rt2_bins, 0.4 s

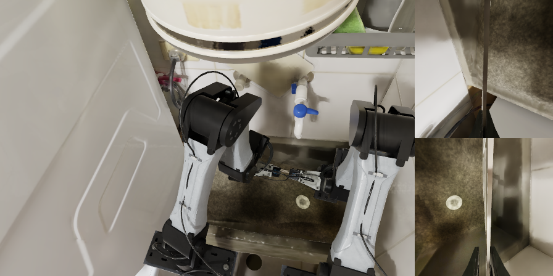R 352 -129 93, 49 22 -84, 87 -7 49, 13. L 338 121 143, 53 24 -81, -84 4 -54, 3. Camera -108 -26 969, 51 27 -82, 28 -95 -14

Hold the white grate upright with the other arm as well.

0 128 128 128 128 128 128 251 128 128 128 128 128 128 254
